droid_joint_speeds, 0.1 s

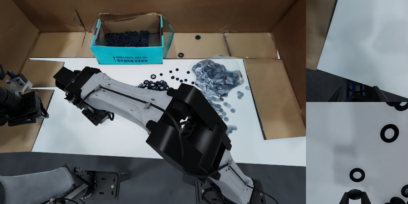R joints 61 132 110 -59 0 10, 234 197 47, 8 15 -99, 78 -62 -3, 18. L joints 39 85 65 -71 0 15, 191 384 116, -1 0 -100, 40 -91 0, 38. Camera 56 6 567, 41 4 -91, 4 -100 -2

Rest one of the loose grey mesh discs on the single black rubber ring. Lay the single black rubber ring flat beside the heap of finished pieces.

[0.00, 0.10, -0.08, 0.16, 0.00, 0.00, 0.96, 0.00, 0.00, 0.00, 0.00, 0.00, 0.00, 0.59]
